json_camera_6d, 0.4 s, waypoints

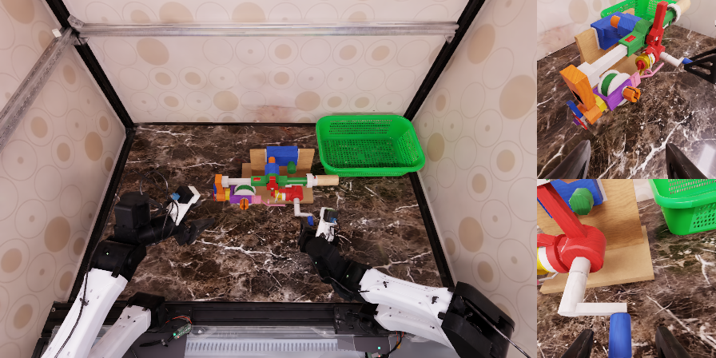R 133 139 865, -13 -55 83, 96 13 24, 50. L -175 90 753, 70 -23 67, 62 66 -42, 60. Camera 912, 0 -53 -85
{"right": {"position": [0.133, 0.139, 0.865], "rotation": [0.237, -0.827, -0.510, 0.963, 0.128, 0.239], "gripper": 0.050}, "left": {"position": [-0.175, 0.090, 0.753], "rotation": [0.345, -0.715, -0.608, 0.623, 0.659, -0.422], "gripper": 0.060}}

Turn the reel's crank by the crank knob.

{"right": {"position": [0.130, 0.139, 0.865], "rotation": [0.243, -0.828, -0.506, 0.959, 0.126, 0.254], "gripper": 0.051}, "left": {"position": [-0.175, 0.089, 0.752], "rotation": [0.345, -0.715, -0.608, 0.623, 0.659, -0.421], "gripper": 0.060}}
